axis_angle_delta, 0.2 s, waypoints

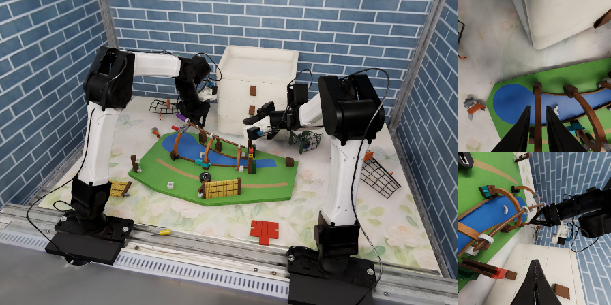R 386 -42 160, 27 91 -32, 19 27 94, 0. L 430 133 105, 26 -13 -96, -43 -90 0, 25. Camera -467 -153 704, 77 15 -62, 20 -98 0

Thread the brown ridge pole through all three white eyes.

right position: 0.0 0.0 0.0; rotation: -0.96 -0.22 -0.14 0.7
left position: 0.0 0.0 0.0; rotation: 0.47 0.46 -0.75 0.6; gripper: 0.0
